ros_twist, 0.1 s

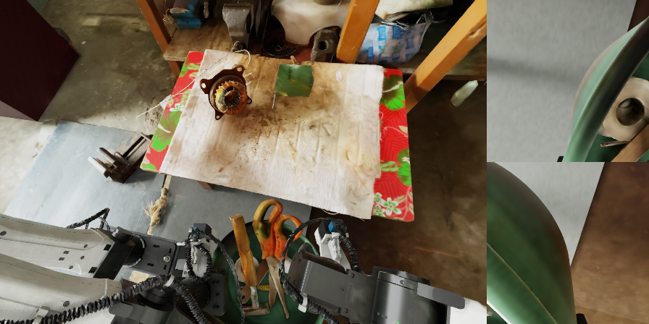R 16 -104 351, -7 17 -98, 14 -97 -18, 5. L -10 99 350, 23 -15 -96, 15 -97 19, 5. Camera 56 -1 877, 34 17 -92, 20 -97 -10

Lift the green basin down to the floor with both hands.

right_twist: {linear: {x: 0.001, y: -0.002, z: -0.094}, angular: {x: 0.03, y: -0.01, z: 0.00}}
right_gripper: {position: 0.000}
left_twist: {linear: {x: 0.003, y: -0.002, z: -0.092}, angular: {x: -0.01, y: -0.03, z: 0.02}}
left_gripper: {position: 0.000}
